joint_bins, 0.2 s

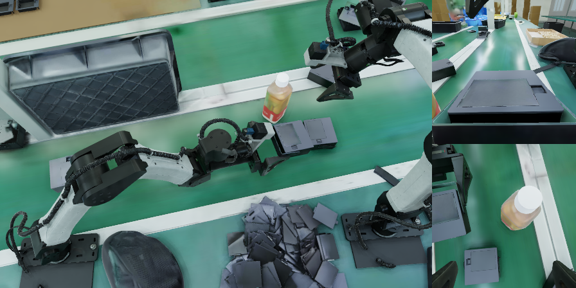R joints 9 98 92 -74 -36 -77, 325 -269 207, 5 60 -80, 100 -3 4, 94. L joints -67 134 75 54 11 -1, 208 -166 111, 20 -98 -8, -98 -20 2, 82. Camera -148 7 884, 43 -1 -90, -7 -100 -2

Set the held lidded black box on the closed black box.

141 118 119 125 126 124 255 128 128 128 129 128 127 163
